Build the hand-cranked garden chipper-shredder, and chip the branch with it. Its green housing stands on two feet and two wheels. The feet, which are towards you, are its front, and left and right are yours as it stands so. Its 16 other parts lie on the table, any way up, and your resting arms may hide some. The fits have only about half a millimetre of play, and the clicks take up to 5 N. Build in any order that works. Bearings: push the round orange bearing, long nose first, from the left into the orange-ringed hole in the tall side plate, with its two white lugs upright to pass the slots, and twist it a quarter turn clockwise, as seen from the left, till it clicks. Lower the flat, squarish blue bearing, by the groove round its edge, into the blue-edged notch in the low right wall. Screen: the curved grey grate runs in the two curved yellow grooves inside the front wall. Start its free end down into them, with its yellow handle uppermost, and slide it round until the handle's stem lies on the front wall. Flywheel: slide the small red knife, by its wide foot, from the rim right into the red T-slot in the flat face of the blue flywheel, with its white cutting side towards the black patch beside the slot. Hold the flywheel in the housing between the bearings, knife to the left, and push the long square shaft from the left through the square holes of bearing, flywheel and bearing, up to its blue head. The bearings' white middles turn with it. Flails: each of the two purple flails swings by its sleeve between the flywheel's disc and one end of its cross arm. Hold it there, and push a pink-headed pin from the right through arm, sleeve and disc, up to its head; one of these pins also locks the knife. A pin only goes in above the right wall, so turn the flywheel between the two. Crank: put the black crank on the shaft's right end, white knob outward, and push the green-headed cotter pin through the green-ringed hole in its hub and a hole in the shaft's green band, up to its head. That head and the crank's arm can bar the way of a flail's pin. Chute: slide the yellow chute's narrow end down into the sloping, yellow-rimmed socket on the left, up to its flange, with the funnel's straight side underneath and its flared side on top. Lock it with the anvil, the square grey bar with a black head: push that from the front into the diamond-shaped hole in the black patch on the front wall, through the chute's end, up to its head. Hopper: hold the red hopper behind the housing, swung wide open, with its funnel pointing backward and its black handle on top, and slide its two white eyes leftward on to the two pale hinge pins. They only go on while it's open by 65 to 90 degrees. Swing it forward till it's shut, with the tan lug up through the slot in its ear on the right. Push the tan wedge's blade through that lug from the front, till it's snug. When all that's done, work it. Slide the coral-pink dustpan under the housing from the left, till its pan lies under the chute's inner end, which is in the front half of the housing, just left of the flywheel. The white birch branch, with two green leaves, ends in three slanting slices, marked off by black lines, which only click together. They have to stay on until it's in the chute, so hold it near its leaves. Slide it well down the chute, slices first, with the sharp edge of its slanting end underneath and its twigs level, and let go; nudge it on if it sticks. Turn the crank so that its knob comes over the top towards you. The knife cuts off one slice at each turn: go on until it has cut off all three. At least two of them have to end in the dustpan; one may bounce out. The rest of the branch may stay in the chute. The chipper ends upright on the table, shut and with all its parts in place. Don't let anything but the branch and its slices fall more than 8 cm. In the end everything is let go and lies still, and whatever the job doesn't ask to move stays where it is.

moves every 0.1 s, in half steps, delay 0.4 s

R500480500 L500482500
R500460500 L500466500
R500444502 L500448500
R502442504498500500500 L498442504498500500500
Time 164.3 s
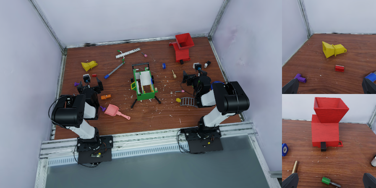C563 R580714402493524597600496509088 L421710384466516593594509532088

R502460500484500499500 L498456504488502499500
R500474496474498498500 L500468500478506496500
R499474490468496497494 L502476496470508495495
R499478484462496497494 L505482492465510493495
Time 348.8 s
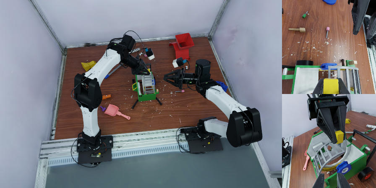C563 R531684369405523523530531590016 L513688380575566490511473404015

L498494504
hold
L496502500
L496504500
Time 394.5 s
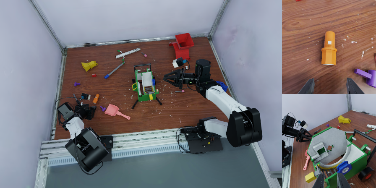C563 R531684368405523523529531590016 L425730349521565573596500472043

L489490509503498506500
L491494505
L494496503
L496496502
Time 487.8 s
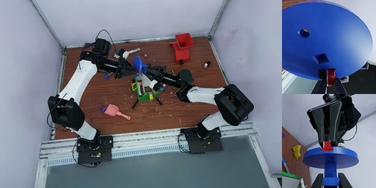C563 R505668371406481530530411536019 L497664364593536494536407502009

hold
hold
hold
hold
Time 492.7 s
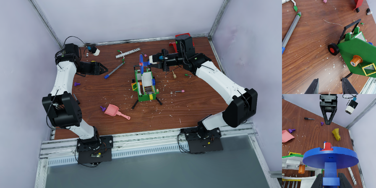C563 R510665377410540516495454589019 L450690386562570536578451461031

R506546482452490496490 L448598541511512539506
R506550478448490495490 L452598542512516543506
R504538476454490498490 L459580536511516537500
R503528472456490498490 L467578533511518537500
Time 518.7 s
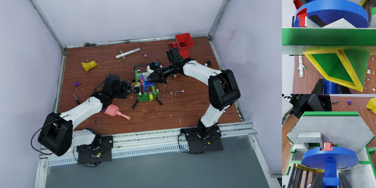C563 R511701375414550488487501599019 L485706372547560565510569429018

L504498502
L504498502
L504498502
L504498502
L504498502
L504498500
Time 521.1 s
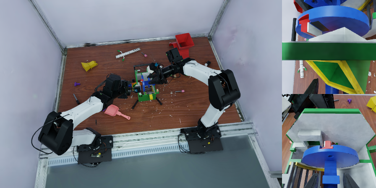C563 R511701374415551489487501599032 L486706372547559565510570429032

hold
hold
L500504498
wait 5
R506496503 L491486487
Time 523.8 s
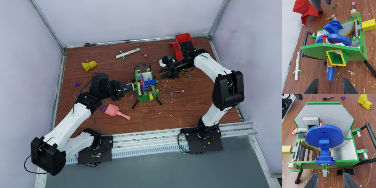C563 R529694379416554493491500600032 L483689359563554556521557421032

R590526478498498482500
R570522480497498484500
R566530476495496486500
R571540474493496485500
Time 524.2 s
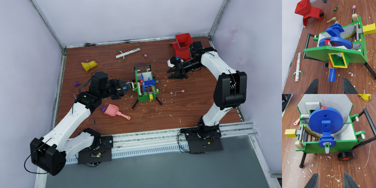C563 R542695379418557495493499600032 L484687359564553555522556420032

R585548476491498483500
R566544476489498485500
R561550471487496485500
R563556468487496485500
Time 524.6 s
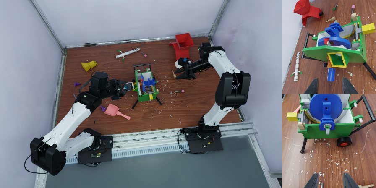C563 R552697379421561498495496600032 L484687359564554555522556420032

R577564467485498485500
R559554465483500488500
R551562465483498486500
R550568462485498485500
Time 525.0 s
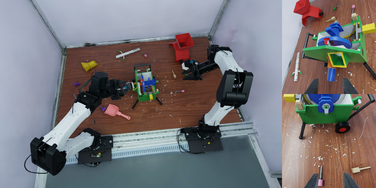C563 R564701380425566502497494600032 L484687359564554555522556420032

R557580465485498485500
R547566470487500487500
R526566474489498487505
R509564473489498487505
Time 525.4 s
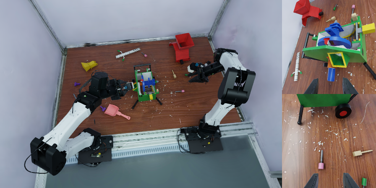C563 R573708379429570503499495600032 L484687359564554555522556420032

R502566474489498487500
R502560476489500487500
R502544480489500489500
R496538480487500493500
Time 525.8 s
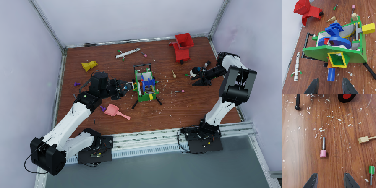C563 R579716378432574504501496600036 L484687359564554555522556420032

R492536477486502495500
R486538473484502495500
R487538471482502496500
R488534475484502495500
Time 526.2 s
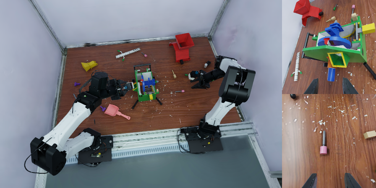C563 R579721379436576505500493600036 L484687359564554555522556420032

R488532475484502495500
R488532473484502497500
R492526473484500497500
R496522474484500497500
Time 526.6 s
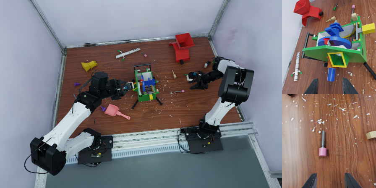C563 R578724379436577505501494600036 L484687359564554555522556420032

R499520472484500497500
R499520472484500497500
R499520470484500497500
R497520470482500498500
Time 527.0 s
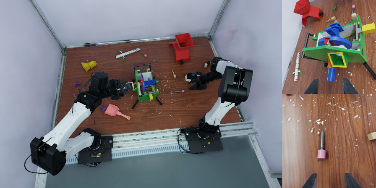C563 R576726379437577506501493600036 L484687359564554555522556420032

R497516472484500499500
R498510480488500499500
R499504486492500499500
R499500492
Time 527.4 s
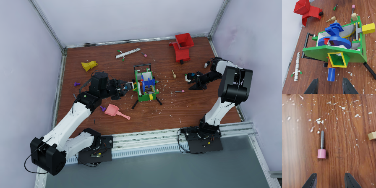C563 R577727378438578504501495600036 L484687359564554555522556420032

R498500496
hold
hold
hold
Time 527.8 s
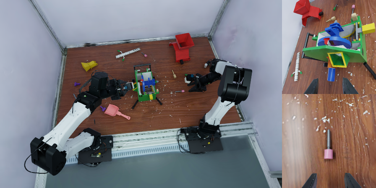C563 R576728375438579500501500600036 L484687359564554555522556420032

hold
R488510499508500501500
R478520496514500499500
R480518500516500499500
R484506519522500500500
R489500535526502500500
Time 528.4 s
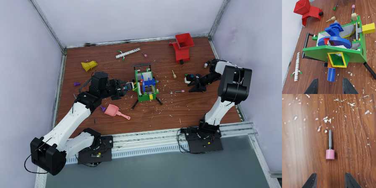C563 R576729375438578499501501600036 L484687359564554555522556420032

R487502533524502500500
R490496527520502502500
R491492529518502502500
R491492529518502504500
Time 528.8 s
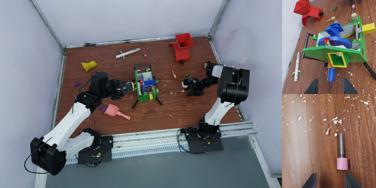C563 R573734371439579499500500600036 L484687359564554555522556420032

R488494525516502503500
R484498521514502503500
R488500521512500501500
R494500520512500499500
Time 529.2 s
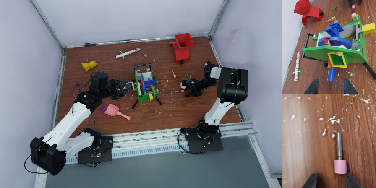C563 R572736372439580502500498600036 L484687359564554555522556420032

R500500518512500499500
R503500516510500499500
R503500516510500497500
R505500516510500497500
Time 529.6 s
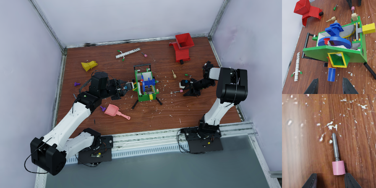C563 R569736373437578503500497600036 L484687359564554555522556420032

R503500514510500497500
R505500512508500497500
R505500511508498497500
R505500511506498497500
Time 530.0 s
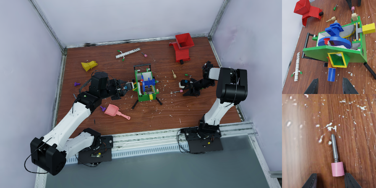C563 R569736373437578503501496600036 L484687359564554555522556420032

R505500509
R503500506
R504500504
R504500504
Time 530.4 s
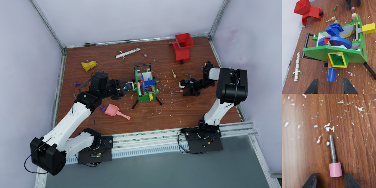C563 R569736374437577505501494600037 L484687359564554555522556420032

R504500502
hold
R502500502500500500464
R502500502500500500464
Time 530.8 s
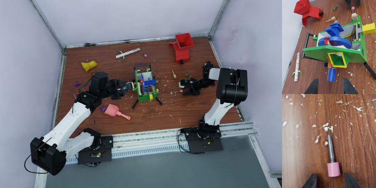C563 R569736374437578506501493600037 L484687359564554555522556420032

R502500500500500500484
R500500498498500500487
R500500498498502500487
R500500498498502500487
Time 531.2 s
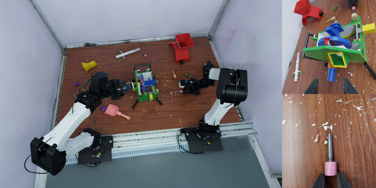C563 R569736375438578507500492600014 L484687359564554555522556420032

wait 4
L477510510493498507500
L454520520488498517500
L431530526482498524500
L428538518477502528500
L431544508475506528500
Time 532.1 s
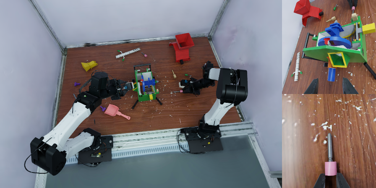C563 R569736375438578507500491600014 L483687360563554556522556420032

L431546504473508528500
L432544502474508526500
L431542504474508526500
L431538504472508526500
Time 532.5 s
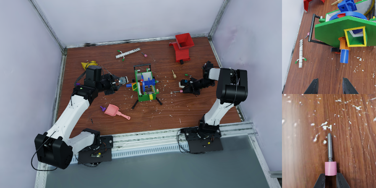C563 R569736375438578507501492600014 L470689369551565557521554419032

L431538504472508526500
L427538505472506526500
L423540503471504528500
L421540503471502528500
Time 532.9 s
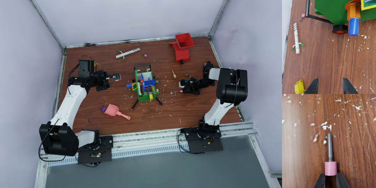C563 R569736375438578507501492600014 L457694374541576550516548414032

L423540503471502528500
L423540503471502528500
L421540503469500527500
L421540503469500527500
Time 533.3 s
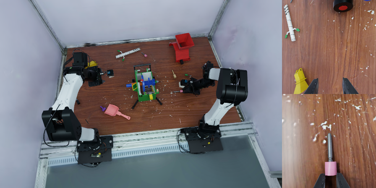C563 R569736375438578507501491600014 L444697380529585543510542410032

L422542501467500529500
L422542501467498529500
L426542497467498527500
L426546495467498529500
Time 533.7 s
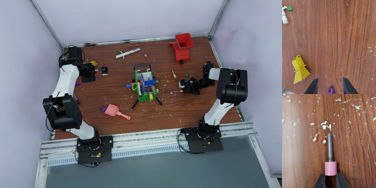C563 R569736375438578507501491600014 L433701385518591537507536407032

L424550493465496531500
L437548490465498527500
L439554488465496529500
L443554485465496529500
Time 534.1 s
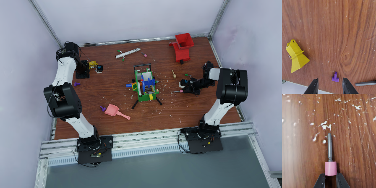C563 R569736375438578507501491600014 L418706391501596528505527404032

L449550481467496527500
L460550478468496525500
L470546475470496521500
L478542474472496520500
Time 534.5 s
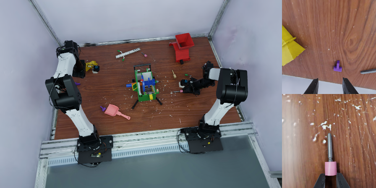C563 R569736375438578507501491600014 L408712395486597517504518402032

L486538475474498516500
L490532475479498510500
L496528478483498507500
L498528478486498503500
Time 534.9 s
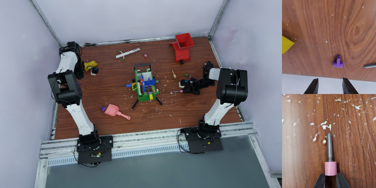C563 R569736375438578507501491600014 L402719395474596508504510401032

L500530478486498503500
L500536476486498501500
L503538472484498501500
L505534470484498499500
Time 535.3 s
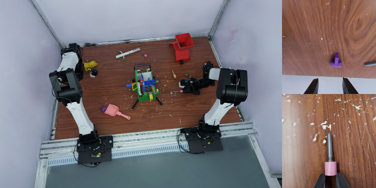C563 R569736375438578507501491600014 L399721395469595505505507400032

L507532468482500498500
L509530467482500498500
L509530467482500498500
L509530467482500496500
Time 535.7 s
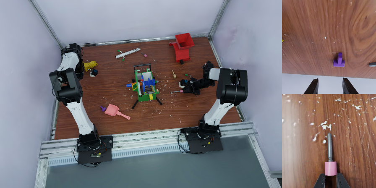C563 R569736375438578507501491600014 L398722396467594506505508400032

L509524471484500497500
L506514478488500497500
L505506484492500499500
L503502492
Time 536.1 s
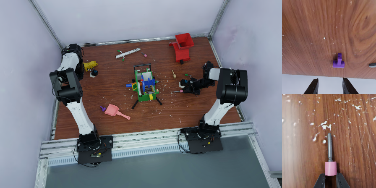C563 R569736375438578507501491600014 L398724395467594504505506400032

L502500496
hold
hold
hold
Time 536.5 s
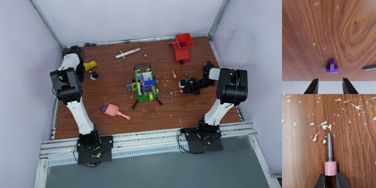C563 R569736375438578507501491600014 L399726392468595499505501400032

hold
L498516502
L494528501
L494534501
